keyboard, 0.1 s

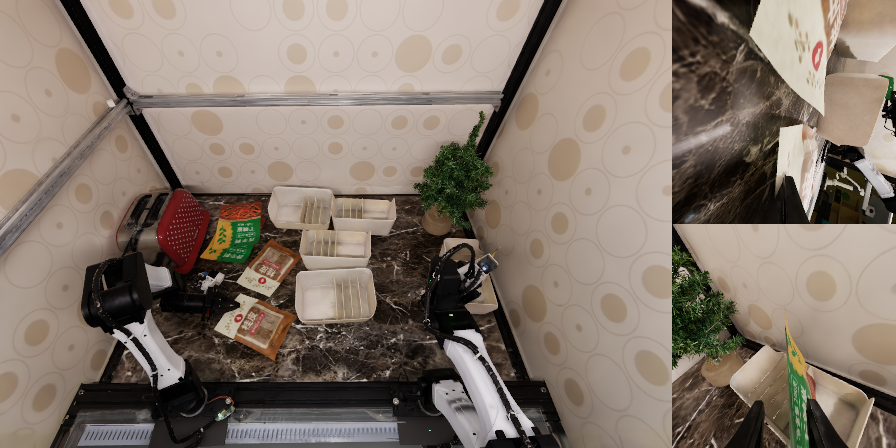R 359 671 392, 74 25 62, 58 24 -78, 31. L -312 864 375, 88 45 13, 44 -89 9, 1. Camera 889, 0 78 63, 100 0 0

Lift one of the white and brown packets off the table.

L> x1
